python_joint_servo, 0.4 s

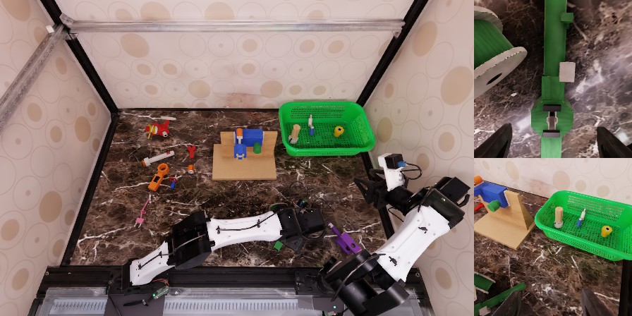R joints -47 68 65 -67 -61 -66, 253 -394 262, 80 40 -45, 43 -90 -2, 53. L joints -77 135 116 -61 -8 -42, 144 -181 49, 19 -16 -97, -56 -83 2, 77. Camera -89 -15 912, 53 0 -85, 0 -100 0
right.servo_j([-0.825, 1.181, 1.128, -1.164, -1.068, -1.156])
right.gripper.move(0.053)
left.servo_j([-1.345, 2.351, 2.029, -1.058, -0.146, -0.727])
left.gripper.move(0.077)

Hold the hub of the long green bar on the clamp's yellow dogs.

right.gripper.move(0.054)
left.servo_j([-1.332, 2.390, 2.018, -1.021, -0.140, -0.700])
left.gripper.move(0.076)
